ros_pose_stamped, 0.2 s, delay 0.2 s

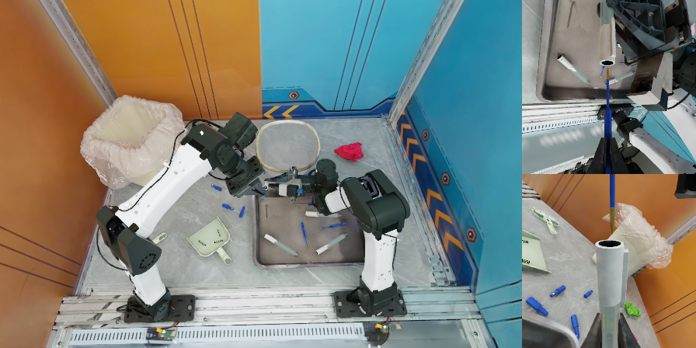R 344 -23 149, 8 100 -1, 72 -5 70, 14. L 249 -2 261, -7 -51 -86, 39 -81 45, 5. Camera -120 -8 912, 55 1 -84, -2 -100 -2
right_pose: {position: {x: 0.3440, y: -0.0232, z: 0.1495}, orientation: {x: -0.304, y: -0.643, z: -0.658, w: 0.248}}
right_gripper: {position: 0.0140}
left_pose: {position: {x: 0.2491, y: -0.0020, z: 0.2614}, orientation: {x: 0.946, y: 0.184, z: -0.085, w: 0.252}}
left_gripper: {position: 0.0051}

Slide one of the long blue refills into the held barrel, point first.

right_pose: {position: {x: 0.3438, y: -0.0232, z: 0.1495}, orientation: {x: -0.304, y: -0.643, z: -0.657, w: 0.248}}
right_gripper: {position: 0.0000}
left_pose: {position: {x: 0.2562, y: -0.0028, z: 0.2530}, orientation: {x: 0.947, y: 0.185, z: -0.089, w: 0.249}}
left_gripper: {position: 0.0000}
